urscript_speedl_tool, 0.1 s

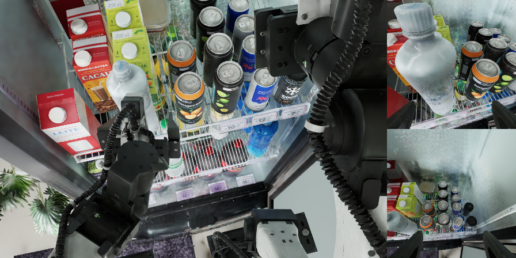R 120 363 291, -10 54 83, 99 -5 15, 74. L -91 627 264, 3 38 92, 100 -3 -2, 93. Camera 1210, 0 93 36, 100 0 0

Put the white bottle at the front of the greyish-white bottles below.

speedl(in_tool([0.000, 0.000, 0.000, 0.00, 0.00, 0.00]), a=5) # right
rq_move(52) # right
speedl(in_tool([0.060, -0.055, 0.011, -0.26, 0.35, 0.18]), a=5) # left
rq_move(1) # left
